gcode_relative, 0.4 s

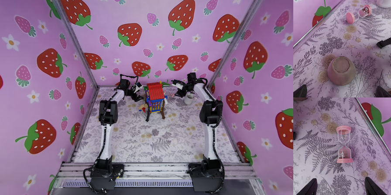R 574 -207 118, 42 45 -79, 85 -50 17, 65. L 577 116 86, 35 -74 -57, -91 -42 -1, 94. Camera -124 55 882, 64 0 -77, 0 -100 -1

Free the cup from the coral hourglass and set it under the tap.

T1 G91 G1 X11.3 Y1.0 Z-17.7 A-2.4 B-0.8 C0.3 S65.8
T2 G91 G1 X0.0 Y0.0 Z-1.4 A0.0 B0.1 C0.0 S93.9
